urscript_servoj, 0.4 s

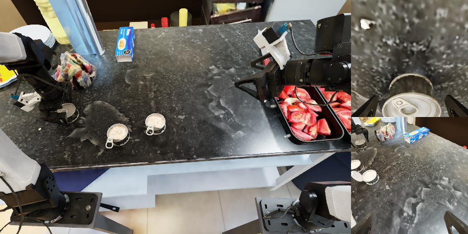R joints 4 68 45 -21 -42 -32, 307 -175 198, 49 71 -51, 82 -58 -2, 94. L joints 14 104 62 -49 1 -85, 296 384 25, -1 -1 -100, 99 17 -1, 93. Camera -80 -1 562, 56 3 -83, 3 -100 -1
servoj([0.0715, 1.1912, 0.7911, -0.3661, -0.7291, -0.5587]) # right
rq_move(3) # right
servoj([0.2524, 1.8171, 1.0868, -0.8492, 0.0187, -1.4921]) # left
rq_move(3) # left

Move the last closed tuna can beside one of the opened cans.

rq_move(0) # right
servoj([0.2525, 1.8194, 1.0896, -0.8467, 0.0092, -1.4931]) # left
